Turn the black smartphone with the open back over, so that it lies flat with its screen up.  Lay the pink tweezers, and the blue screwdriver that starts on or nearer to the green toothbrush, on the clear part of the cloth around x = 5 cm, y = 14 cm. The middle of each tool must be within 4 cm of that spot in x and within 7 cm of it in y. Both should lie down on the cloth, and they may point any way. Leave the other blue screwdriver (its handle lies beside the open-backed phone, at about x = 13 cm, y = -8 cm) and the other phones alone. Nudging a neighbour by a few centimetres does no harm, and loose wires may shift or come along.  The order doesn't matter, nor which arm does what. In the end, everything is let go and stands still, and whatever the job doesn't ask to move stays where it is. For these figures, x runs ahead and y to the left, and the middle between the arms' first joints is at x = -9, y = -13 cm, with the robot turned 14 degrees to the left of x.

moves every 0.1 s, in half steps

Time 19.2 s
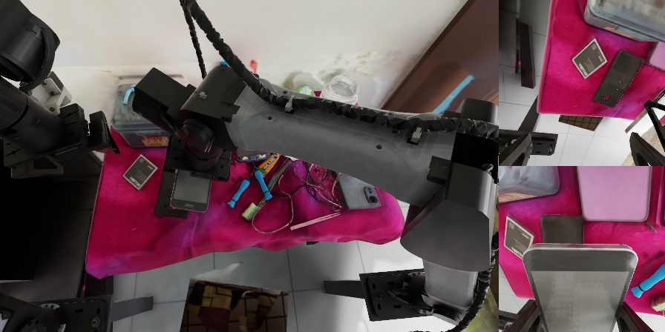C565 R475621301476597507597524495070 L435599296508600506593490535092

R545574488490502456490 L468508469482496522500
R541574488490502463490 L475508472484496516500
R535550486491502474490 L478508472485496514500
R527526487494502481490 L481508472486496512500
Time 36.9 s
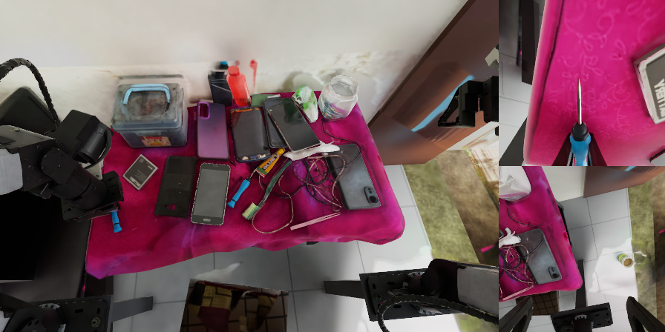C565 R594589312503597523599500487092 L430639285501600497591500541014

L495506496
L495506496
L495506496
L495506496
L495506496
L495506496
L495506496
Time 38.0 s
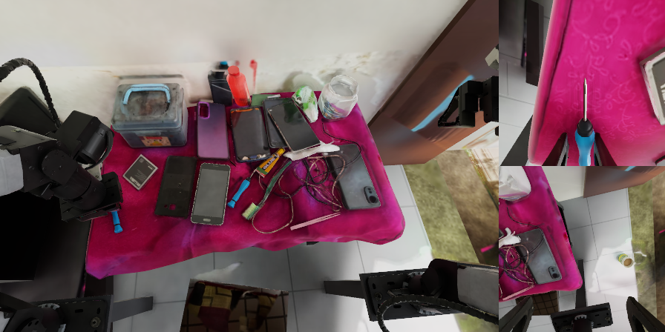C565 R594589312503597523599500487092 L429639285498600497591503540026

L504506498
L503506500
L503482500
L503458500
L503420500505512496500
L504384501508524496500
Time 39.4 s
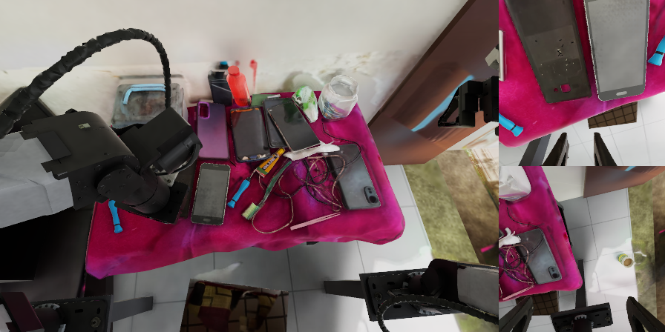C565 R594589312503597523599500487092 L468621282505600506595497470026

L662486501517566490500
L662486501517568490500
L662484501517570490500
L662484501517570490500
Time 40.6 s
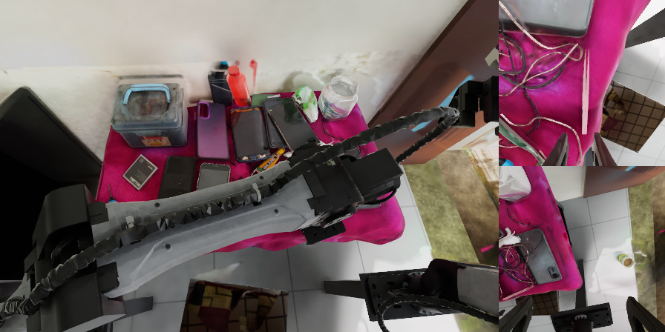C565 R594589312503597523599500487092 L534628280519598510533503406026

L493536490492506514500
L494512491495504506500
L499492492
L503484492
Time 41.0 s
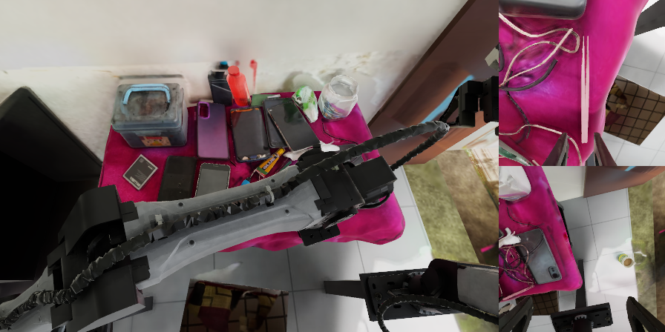C565 R594589312503597523599500487092 L533633280514599507532503405026

L503484492
L503484492
L503484492
L503484492
L503484492
L503484492
L503484492
L502484494
L504484495
L504484498
L504484498
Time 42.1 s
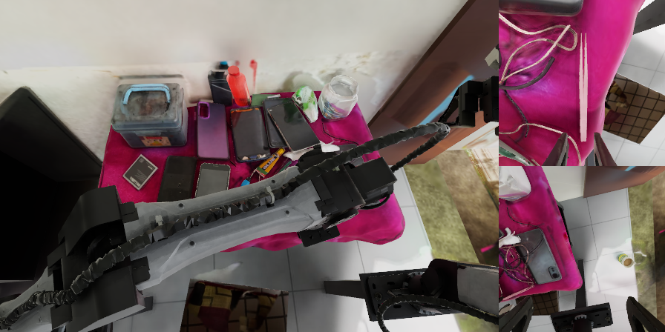C565 R594589312503597523599500487092 L532633279513599507531503405026

L506484499
L506498499497500500500
L507512500496502502500
L506524499496502505500
L498542496493502510500
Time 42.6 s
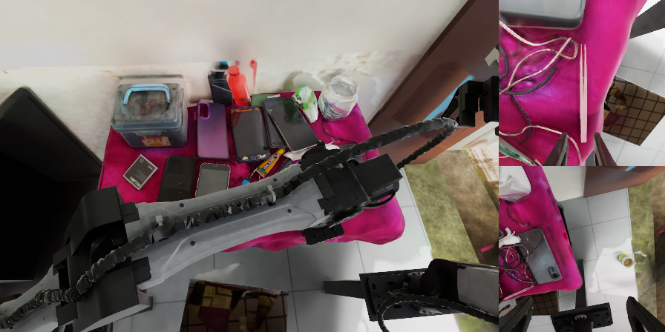C565 R594589312503597523599500487092 L534632280514599507531503405026

L492546494492500511500
L496540495493500510500
L495530496495500506500
L500526497
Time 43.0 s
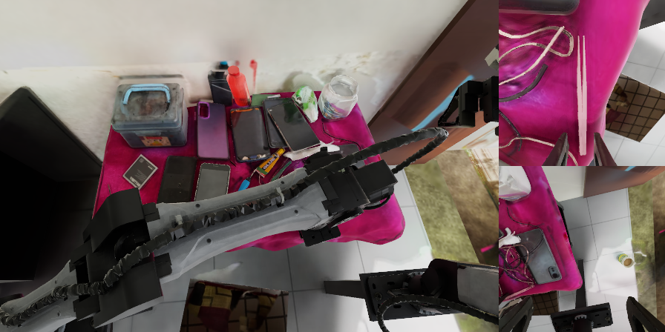C565 R594589312503597523599500487092 L534637280510599505530502405026

L498526496
L497530498
L497534498
L497538498
L498532499
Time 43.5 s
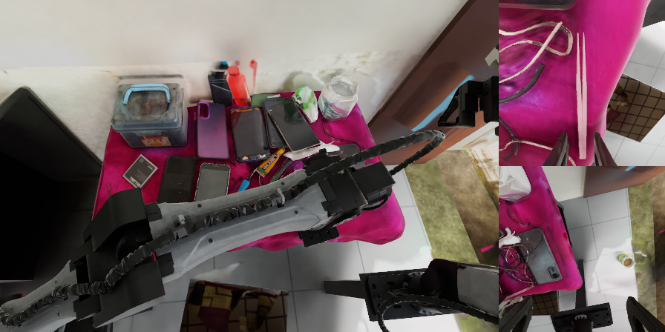C565 R594589312503597523599500487092 L533638280510599505530502405026

L500530497
L500528497497500500495
L497526498498500503495
L497524498498500503490
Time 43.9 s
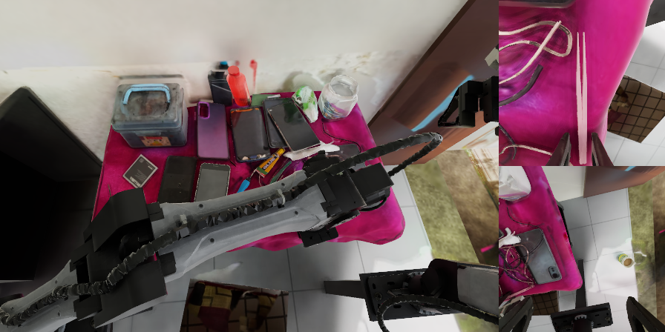C565 R594589312503597523599500487092 L533639280510599505530502405022

L500522497497500500490
L500520497496500502491
L498522499496500502493
L498520499499498502495
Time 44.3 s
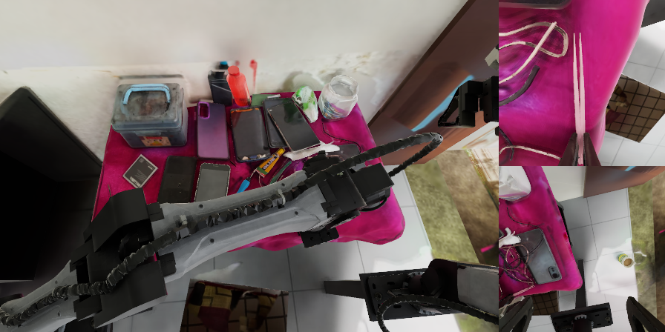C565 R594589312503597523599500487092 L534639279510599504530501405007

L497522500499498502495
L497522500499498502495
L497522500499498502495
L497522500499498502505
L497522500
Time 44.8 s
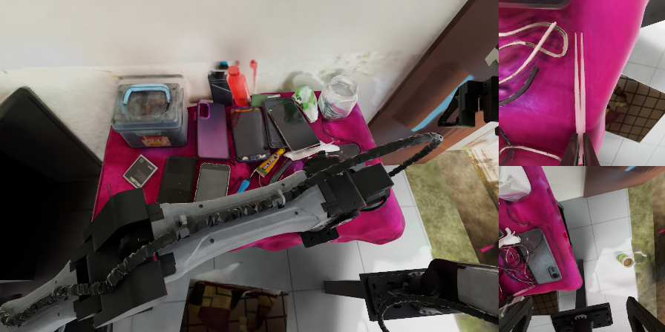C565 R594589312503597523599500487092 L534639279510599504530501405006

L497522500
L497520500
L497520500
L497520500
L497520500
L497520500
L497520500
L497520500
L497520500
L497520500
L496520502
L496520502
L494484501501500498500
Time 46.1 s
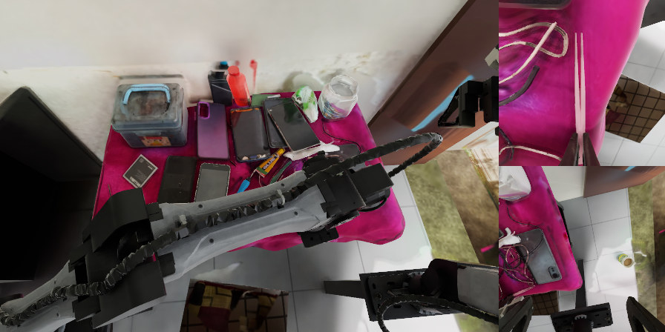C565 R594589312503597523599500487092 L534639279511599504530501405006

L493448500503500492500
L487412498505488489500
L481374499505478486500
L454374502505458486500
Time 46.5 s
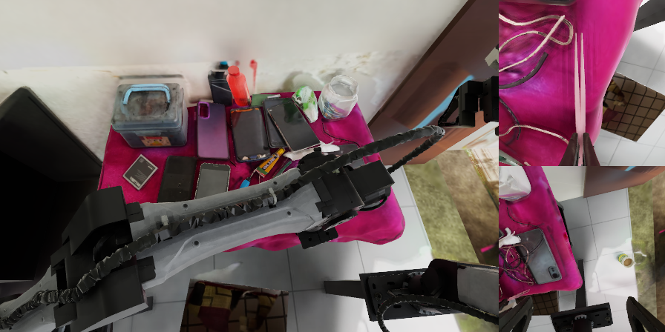C565 R594589312503597523599500487092 L532632278513599505534501406006

L423394504504442491500
L379434504501426496500
L365462513501416496500
L355474524504408495500
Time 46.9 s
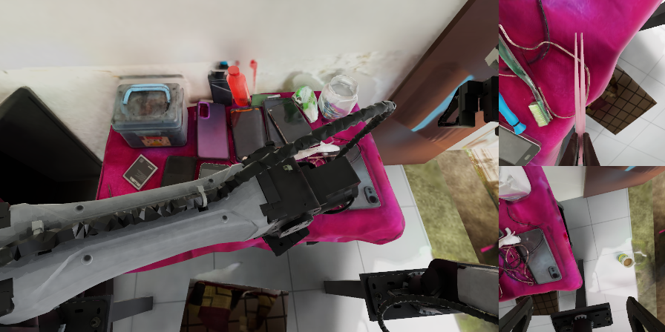C565 R594589312503597523599500487092 L511625275507600507562501421006

L360470530506406492500
L364470528507406490500
L364472525509406491500
L358476523507406493500
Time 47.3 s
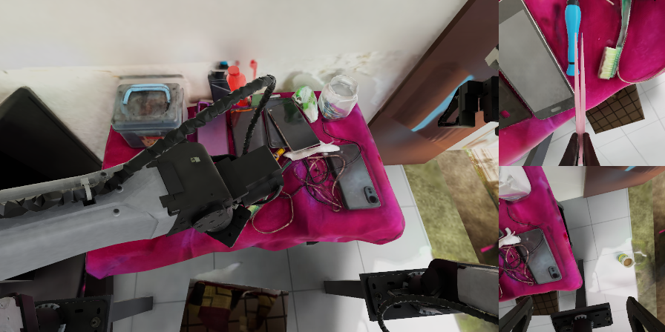C565 R594589312503597523599500487092 L486624277503600509590502456006

L354480521506408495500
L351482519505408496500
L350482517506410499500
L353486512504412501500
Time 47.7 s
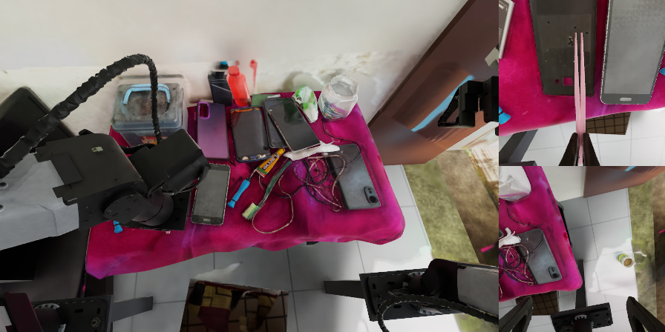C565 R594589312503597523599500487092 L462624279499600510600501500006

L354492508503414502500
L376506504502430504500
L397518500501444506500
L437540499501468506500
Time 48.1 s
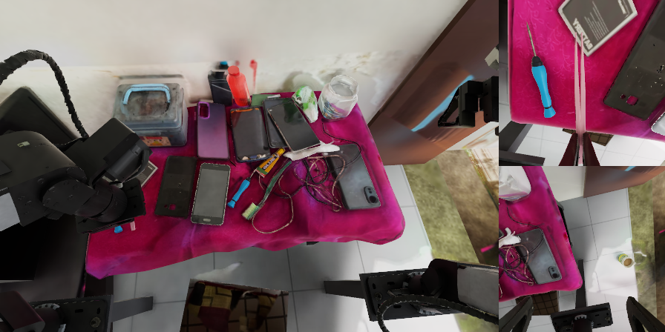C565 R594589312503597523599500487092 L445626280496600508594501533006

L467556501502482504500
L489552509506492502500
L497548515507494500500
L499534519508494499500
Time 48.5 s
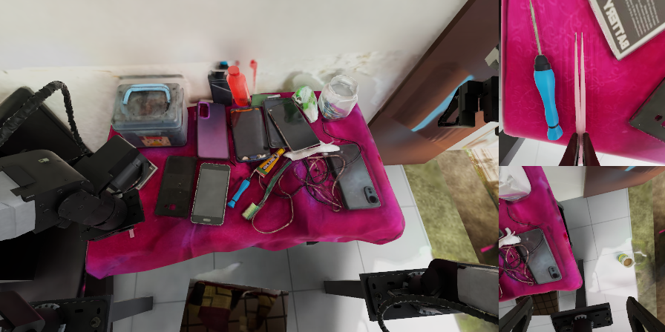C565 R594589312503597523599500487092 L441636278494600506593504538006

L498524516508494499500
L497512515507494500500
L496504512506496502500
L494498508503496502500
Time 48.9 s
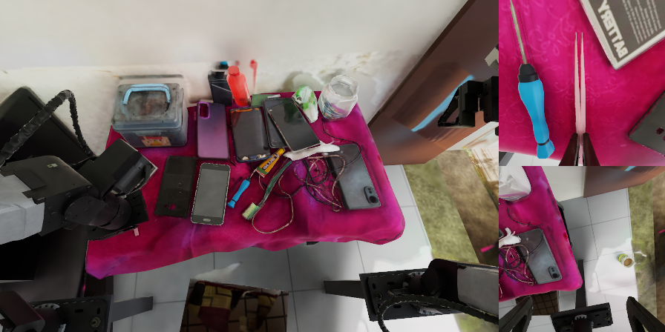C565 R594589312503597523599500487092 L442639279495600508592501538006

L492498504502496504500
L490498503502496504500
L489498502502496504500
L489498502501496506500
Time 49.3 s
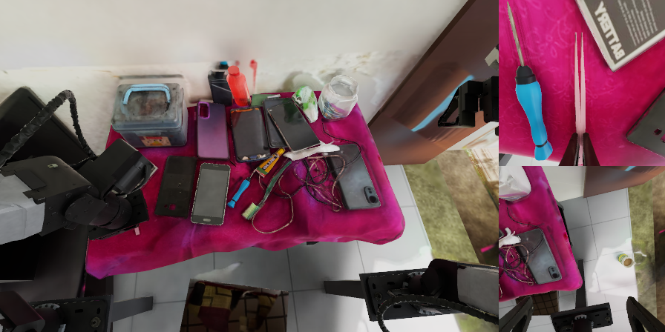C565 R594589312503597523599500487092 L442639280496600509592501538006

L490498500499496504500
L490496500499496504500
L490496500499496504500
L490496500499496504500
L490496500499496504500
L490496500499496504500
L490496503502496504500
L492496504
L493496503
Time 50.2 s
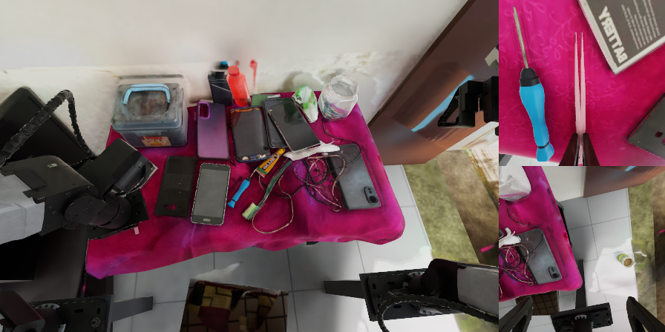C565 R594589312503597523599500487092 L441639280495599509592501539006

L496496502
L496498502
L497498500
L497498500
L497498500
L497498500
L497498500
L497498500
hold
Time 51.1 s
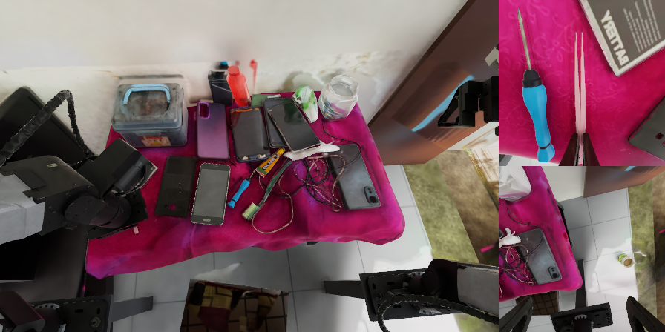C565 R594589312503597523599500487092 L441639280494599510592501540006

hold
hold
L498498499500500500514
L500498500500500500507
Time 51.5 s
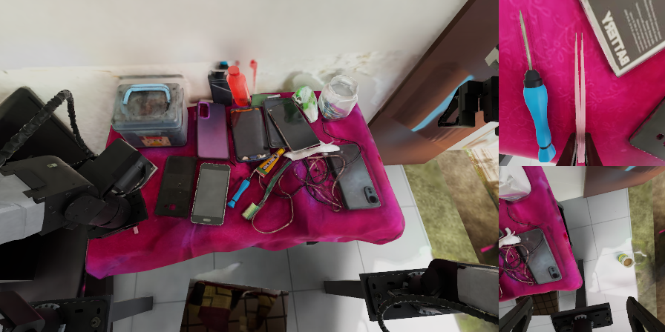C565 R594589312503597523599500487092 L441639280494599510592502540013

hold
hold
hold
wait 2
L500474500
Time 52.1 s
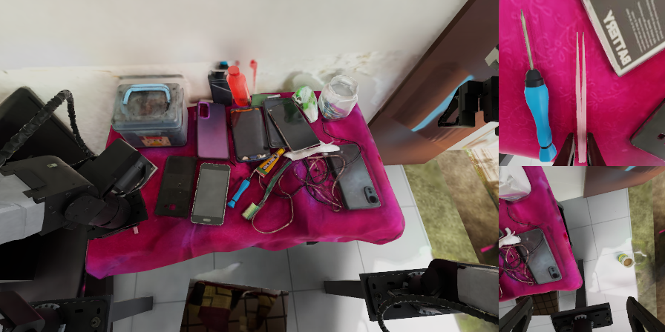C565 R594589312503597523599500487092 L441639280493599509592502540014

L500450500
L496418502501500498508
L490402503501500498508
L475396494497500500522
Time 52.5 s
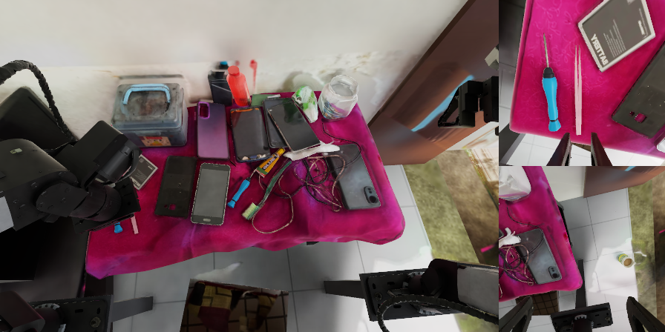C565 R594589312503597523599500487092 L441626282496599513591499541025

L463398486493502503518
L461408482491504506521
L465420480489506505512
L478452479489508505507
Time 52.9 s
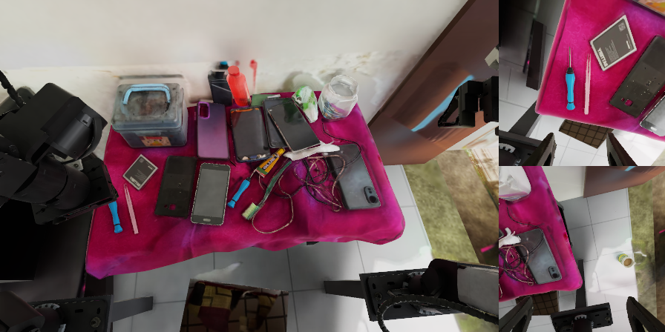C565 R594589312503597523599500487092 L436611282495599512590499543049

L487478481490508503500
L494494484493508503500
L500496493497506500500
L503496500
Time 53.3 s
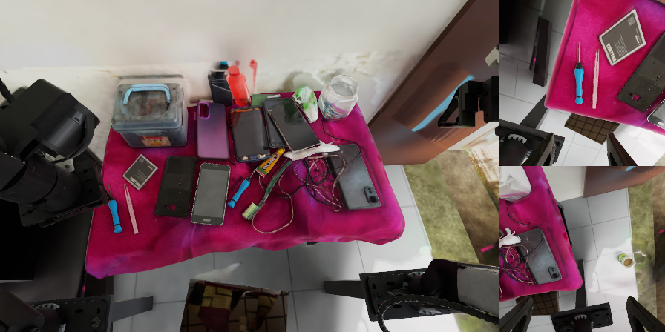C565 R594589312503597523599500487092 L434610280493599509591503542050

L504496501
L504496501
L504496501
L504496501
L504496501
L504494501
L504496501
L503496502
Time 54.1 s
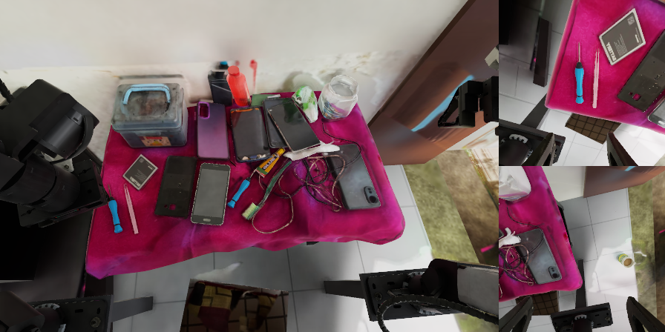C565 R594589312503597523599500487092 L434610280493599509591503541050

L503496502
L503496502
L503496502
L505496504
L505496504
L505496504
L505496504
L505496504
L503498502
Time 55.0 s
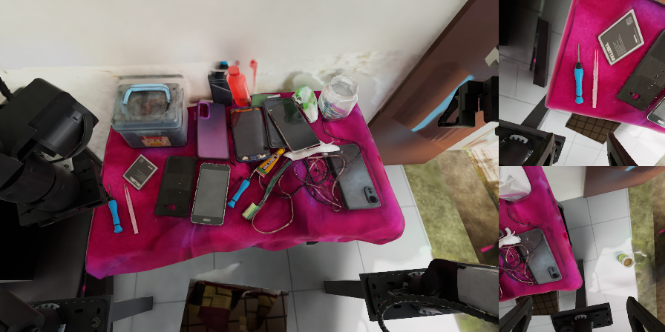C565 R594589312503597523599500487092 L434610280493599510591503540050

hold
hold
hold
hold
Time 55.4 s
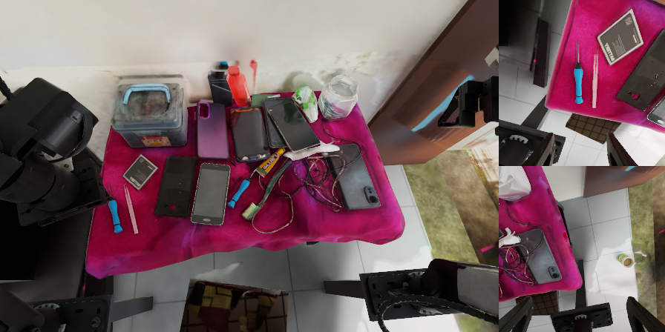C565 R594589312503597523599500487092 L434610280493599510592503540050

done
